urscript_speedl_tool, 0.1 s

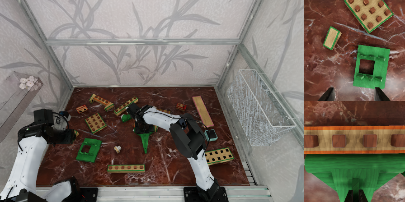R -48 821 457, -2 98 21, 100 0 8, 8. L -413 705 359, 0 91 42, 100 0 0, 50. Camera 876, 0 77 64, 100 1 0

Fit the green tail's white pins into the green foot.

speedl(in_tool([0.003, 0.003, 0.001, 0.00, 0.00, 0.00]), a=5) # right
rq_move(255) # right
speedl(in_tool([0.000, 0.000, 0.000, 0.00, 0.00, 0.00]), a=5) # left
rq_move(120) # left
